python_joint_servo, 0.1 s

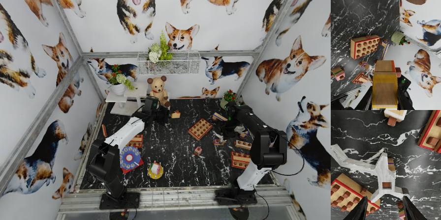R joints -3 101 79 -67 -3 87, 322 -309 104, 1 4 -100, -100 -1 -1, 52. L joints -26 96 77 -16 30 -96, 391 15 235, 41 -76 -51, 59 -21 78, 31. Camera -130 71 884, 65 -2 -76, -3 -100 0
right.servo_j([-0.049, 1.757, 1.370, -1.170, -0.051, 1.522])
right.gripper.move(0.052)
left.servo_j([-0.457, 1.678, 1.344, -0.282, 0.528, -1.670])
left.gripper.move(0.031)

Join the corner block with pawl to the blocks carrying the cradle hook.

right.servo_j([-0.046, 1.758, 1.372, -1.179, -0.006, 1.523])
right.gripper.move(0.051)
left.gripper.move(0.000)
